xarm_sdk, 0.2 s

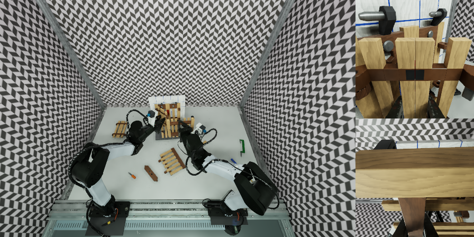R 369 -68 260, 95 31 1, 1 1 -100, 14. L 441 39 221, 76 -65 -2, -65 -76 -1, 25. Camera -113 -59 887, 63 1 -77, 0 -100 -1
right.set_servo_cartesian([369.4, -68.1, 259.6, -89.5, 0.3, -71.7])
right.set_gripper_position(132)
left.set_servo_cartesian([440.6, 38.6, 220.8, -166.1, -88.7, -54.2])
left.set_gripper_position(230)

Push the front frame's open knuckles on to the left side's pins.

right.set_servo_cartesian([376.3, -64.5, 261.3, -89.4, 0.3, -71.1])
right.set_gripper_position(0)
left.set_servo_cartesian([439.7, 37.7, 222.6, -152.4, -89.1, -68.6])
left.set_gripper_position(0)
